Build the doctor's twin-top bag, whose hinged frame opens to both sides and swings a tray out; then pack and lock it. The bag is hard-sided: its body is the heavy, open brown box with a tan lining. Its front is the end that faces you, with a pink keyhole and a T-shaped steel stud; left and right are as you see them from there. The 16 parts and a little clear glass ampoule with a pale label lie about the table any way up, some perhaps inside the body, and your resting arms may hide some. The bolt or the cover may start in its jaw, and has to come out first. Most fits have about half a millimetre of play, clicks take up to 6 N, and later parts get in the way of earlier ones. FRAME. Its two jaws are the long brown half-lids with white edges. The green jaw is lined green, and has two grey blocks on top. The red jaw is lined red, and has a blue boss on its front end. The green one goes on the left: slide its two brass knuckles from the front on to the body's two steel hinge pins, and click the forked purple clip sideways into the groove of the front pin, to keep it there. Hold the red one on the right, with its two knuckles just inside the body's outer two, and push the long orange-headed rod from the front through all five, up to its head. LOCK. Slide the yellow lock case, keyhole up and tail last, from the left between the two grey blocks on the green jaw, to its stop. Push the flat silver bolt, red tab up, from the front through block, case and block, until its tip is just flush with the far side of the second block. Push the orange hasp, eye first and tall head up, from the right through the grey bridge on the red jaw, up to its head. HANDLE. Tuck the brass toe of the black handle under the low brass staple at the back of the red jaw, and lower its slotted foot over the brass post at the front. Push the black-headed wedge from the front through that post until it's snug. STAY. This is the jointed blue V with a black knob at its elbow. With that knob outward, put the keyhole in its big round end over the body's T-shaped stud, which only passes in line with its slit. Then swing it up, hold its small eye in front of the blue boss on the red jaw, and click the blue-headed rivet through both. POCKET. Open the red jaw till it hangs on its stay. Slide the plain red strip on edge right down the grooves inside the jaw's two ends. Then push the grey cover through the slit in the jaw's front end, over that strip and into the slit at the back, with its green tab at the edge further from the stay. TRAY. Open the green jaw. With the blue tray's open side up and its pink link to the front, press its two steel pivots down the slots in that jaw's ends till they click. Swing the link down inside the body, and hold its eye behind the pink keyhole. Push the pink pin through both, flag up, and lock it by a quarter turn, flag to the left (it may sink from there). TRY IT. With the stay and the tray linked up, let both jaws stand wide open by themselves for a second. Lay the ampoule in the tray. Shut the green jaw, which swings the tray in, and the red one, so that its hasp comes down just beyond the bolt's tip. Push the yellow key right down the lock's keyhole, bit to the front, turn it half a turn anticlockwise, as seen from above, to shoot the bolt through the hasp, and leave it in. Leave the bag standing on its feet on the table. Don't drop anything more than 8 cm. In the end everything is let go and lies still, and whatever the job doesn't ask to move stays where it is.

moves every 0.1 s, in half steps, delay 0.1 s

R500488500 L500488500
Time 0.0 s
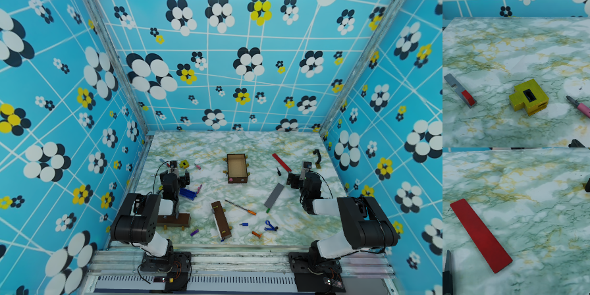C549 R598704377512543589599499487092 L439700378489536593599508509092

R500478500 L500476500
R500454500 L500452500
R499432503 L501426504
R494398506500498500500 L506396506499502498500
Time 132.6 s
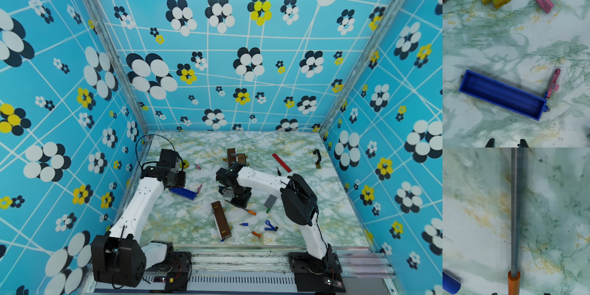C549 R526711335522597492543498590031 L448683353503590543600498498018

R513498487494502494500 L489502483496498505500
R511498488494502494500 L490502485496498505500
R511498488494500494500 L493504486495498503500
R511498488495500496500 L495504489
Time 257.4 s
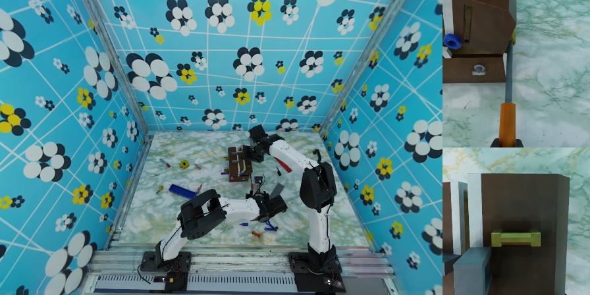C549 R530695394467588533594534504051 L536706353495555583600504503012

R502504503 L500504493506500498490
L500504493
L500502493
L500502493
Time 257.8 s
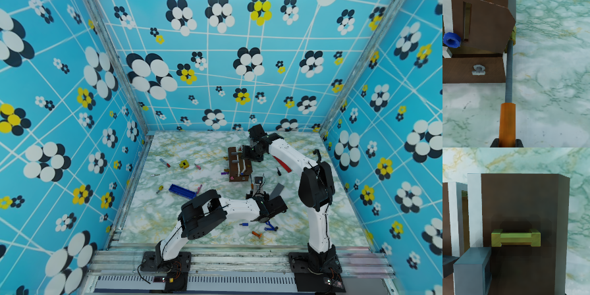C549 R530695394467589531594533504051 L536706353495554584600504503012

L500502493
L500502493
L500502493
L501502494
hold
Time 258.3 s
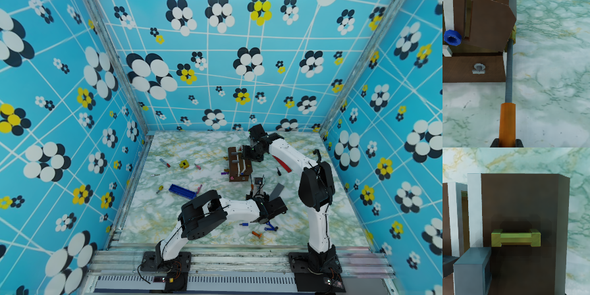C549 R530695394467589531594534504051 L536706353495553585600504503012

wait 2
L498498504502498499490
L497496509
L494496516503496498490
L492494520504494499490
L491492523506494498490
L493492522504494499490
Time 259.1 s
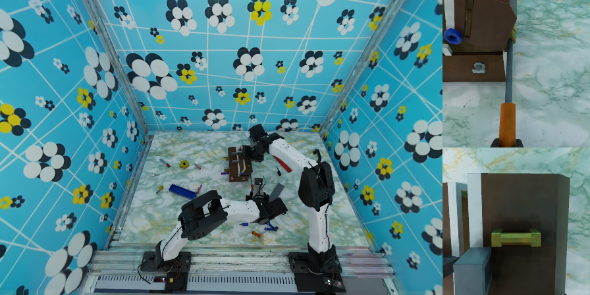C549 R530695394467589531594534504051 L536706353495553585600504503012

L492492524503496498490
L491492527503496498490
L493492529503496498490
L493492533
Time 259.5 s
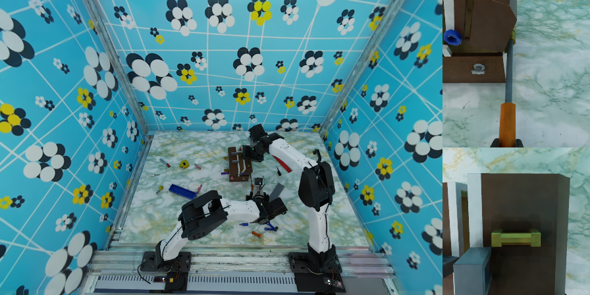C549 R530695394467589531594534504051 L536706353495552585600503503012

L493492536
L493492536
L492492539
L492492539
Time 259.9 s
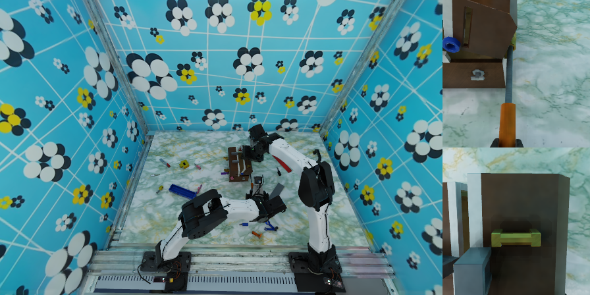C549 R530695394467589531594534504051 L536706355495551586600503504012

L493492536
L491492537
L492492539
L492492539
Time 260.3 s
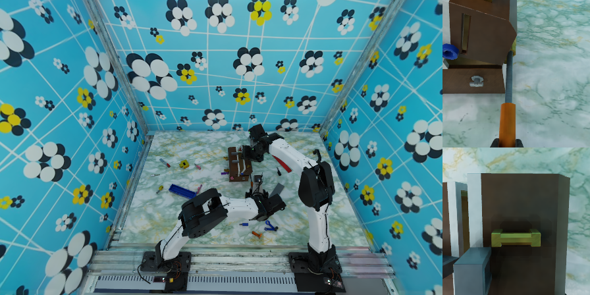C549 R530695394467589531594534504051 L536706357495551586600503503012

L493492540
L491492542
L493492540
L491492544
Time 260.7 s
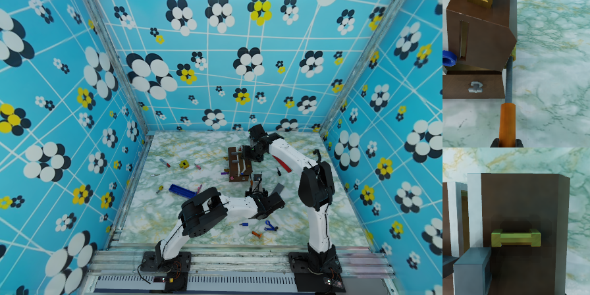C549 R530695394467589531594534504051 L536706359496551586600503503012

L492492546
L491492542
L492492543
L492492543
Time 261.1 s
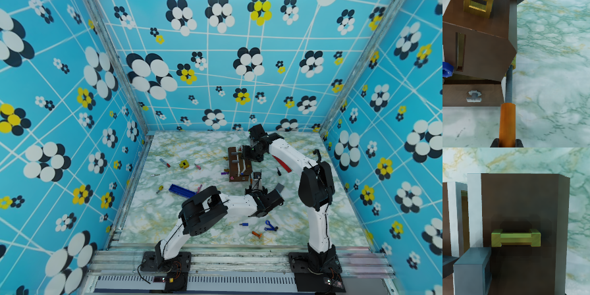C549 R530695394467589531594534504051 L536706361495551586600503503012

L491492542
L491492542
L491492542
L491492542
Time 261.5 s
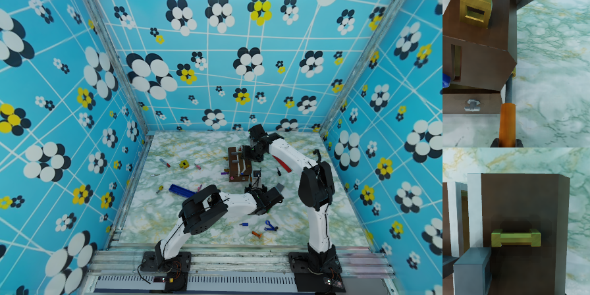C549 R530695394467589531594534504051 L536706363495551586600504503012

L491492544
L491492544
L492492543
L495496539
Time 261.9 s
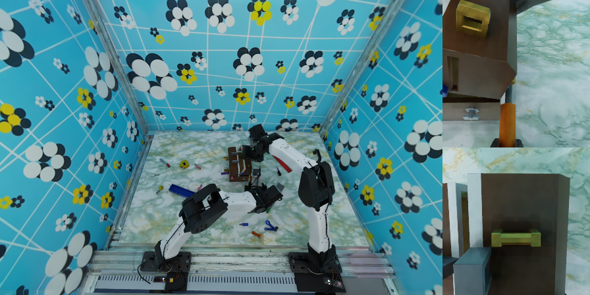C549 R530695394467589531594534504051 L536706366495551586600504503012

L497500535496498498490
L496498531
L496498527
L496498524
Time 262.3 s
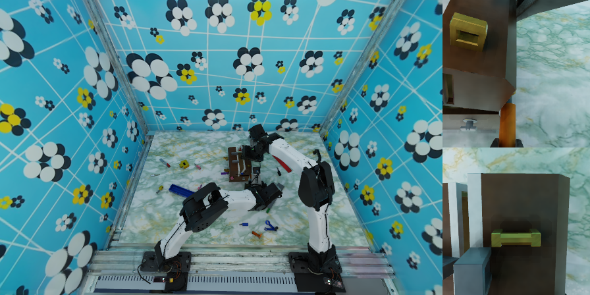C549 R530695394467589531594534504051 L536706368495551586600504504012

L495498522
L495498522
L497498521
L495498522
L495498522
L495498522
L495498522
L497498521
L498500518
L497500514
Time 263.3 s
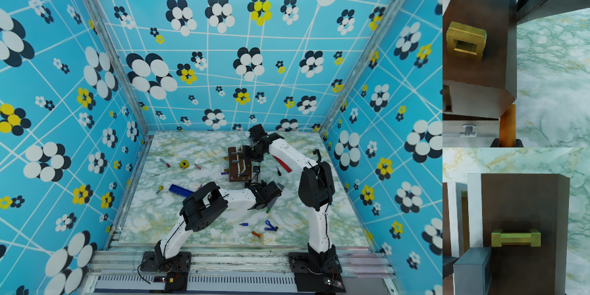C549 R530695394467589531594534504051 L536706369495551586600504504012

L498500511
L497500509
L497500509
L497500509
L497500509
L497500509
L498500508
L497500507
L499500506
